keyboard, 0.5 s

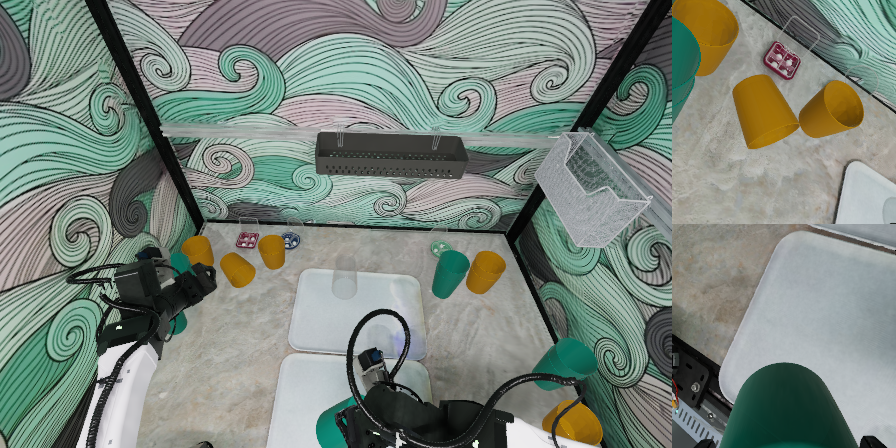R 39 659 150, -54 77 34, 82 40 40, 65. L -320 623 411, 5 57 82, 84 -47 27, 91. Camera 852, 1 72 69, 100 -1 0

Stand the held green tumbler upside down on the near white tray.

R> a6 f22 s34 i3 q3 l13 x41 L> a48 f12 w15 k2 q2 j13
